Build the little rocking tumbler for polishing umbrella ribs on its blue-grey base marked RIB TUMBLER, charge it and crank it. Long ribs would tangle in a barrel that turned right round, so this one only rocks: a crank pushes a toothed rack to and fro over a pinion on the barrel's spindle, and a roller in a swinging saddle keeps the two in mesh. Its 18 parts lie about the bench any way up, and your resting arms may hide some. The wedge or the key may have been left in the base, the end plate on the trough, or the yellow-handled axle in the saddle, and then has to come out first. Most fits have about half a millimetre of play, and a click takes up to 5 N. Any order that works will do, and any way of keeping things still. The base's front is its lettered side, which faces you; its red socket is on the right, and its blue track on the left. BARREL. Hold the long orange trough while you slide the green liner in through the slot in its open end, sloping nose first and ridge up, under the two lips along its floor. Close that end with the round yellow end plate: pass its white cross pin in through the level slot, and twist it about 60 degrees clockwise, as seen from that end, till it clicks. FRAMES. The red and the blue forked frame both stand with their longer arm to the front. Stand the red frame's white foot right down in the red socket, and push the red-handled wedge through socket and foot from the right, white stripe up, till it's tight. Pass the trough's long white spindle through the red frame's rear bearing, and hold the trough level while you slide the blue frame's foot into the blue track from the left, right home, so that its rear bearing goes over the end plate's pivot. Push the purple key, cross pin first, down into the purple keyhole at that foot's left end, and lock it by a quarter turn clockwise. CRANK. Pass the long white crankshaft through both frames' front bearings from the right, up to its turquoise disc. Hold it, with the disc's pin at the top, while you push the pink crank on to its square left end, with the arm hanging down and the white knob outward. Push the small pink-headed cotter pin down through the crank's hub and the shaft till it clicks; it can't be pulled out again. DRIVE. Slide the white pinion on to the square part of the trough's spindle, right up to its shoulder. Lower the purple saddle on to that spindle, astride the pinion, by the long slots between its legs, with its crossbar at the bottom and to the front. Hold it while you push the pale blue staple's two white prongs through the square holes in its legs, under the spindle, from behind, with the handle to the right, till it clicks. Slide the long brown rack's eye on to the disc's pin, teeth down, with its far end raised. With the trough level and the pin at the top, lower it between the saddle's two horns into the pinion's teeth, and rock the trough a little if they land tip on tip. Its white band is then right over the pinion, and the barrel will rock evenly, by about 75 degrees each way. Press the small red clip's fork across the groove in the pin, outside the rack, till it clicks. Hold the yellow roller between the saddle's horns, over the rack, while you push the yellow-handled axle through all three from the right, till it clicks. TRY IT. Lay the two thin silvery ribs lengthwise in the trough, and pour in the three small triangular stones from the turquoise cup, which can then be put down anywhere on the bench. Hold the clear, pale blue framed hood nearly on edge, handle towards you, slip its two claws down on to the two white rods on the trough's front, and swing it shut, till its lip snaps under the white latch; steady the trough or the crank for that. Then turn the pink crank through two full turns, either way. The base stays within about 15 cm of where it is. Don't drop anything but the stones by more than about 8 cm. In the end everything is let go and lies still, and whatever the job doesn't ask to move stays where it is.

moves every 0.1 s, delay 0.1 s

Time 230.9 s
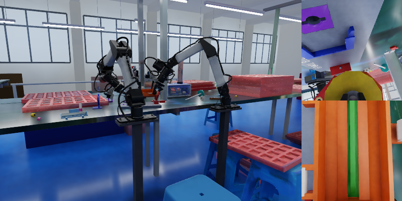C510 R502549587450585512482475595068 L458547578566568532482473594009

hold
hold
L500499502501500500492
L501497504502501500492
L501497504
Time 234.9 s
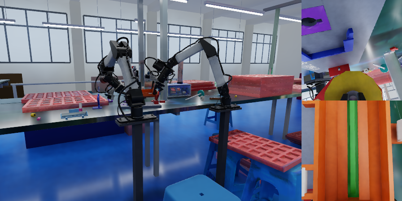C510 R502549587450586513482475595068 L459549579566568533481473594009

R498499499 L516489501502501498491
L519488500502502497492
L522486500502502496492
L525485500502502494491
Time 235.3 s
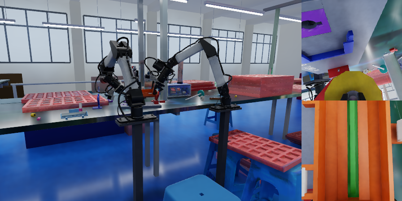C510 R502549587450586513482475595068 L459549579565568533480472594009

L525485500501502494491
L528485500501503493491
L531484500501503492491
L531484499501503492491
L531484499501503492491
L531484499501503492491
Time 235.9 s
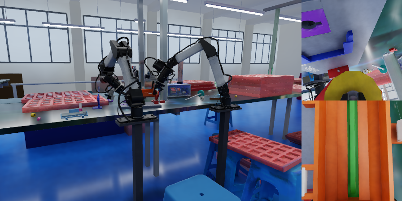C510 R502549587450586513482475595068 L459549579565568534480472594009

L530484499500503492491
L531484499500503491491
L531484499500503491491
L531484499500503491491
L531484499500503491491
L530484499500503491491
L522488500500503494491
L516491500501502496491
L511494500501502498491
L511494500
L508496499500501498491
L504497499500501499491
L502498499500500500491
L499500499
L498500499
L495500499
L492499499
L493499499500499500491
L494499500
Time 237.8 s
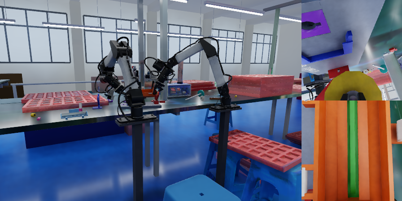C510 R502549587450586512481476595068 L458549579565568534481471594010

L496499499
R501501502 L497499500
R501501502 L497499500
R501501502 L497499500
R501501502 L497499500
L497499500
L497499500
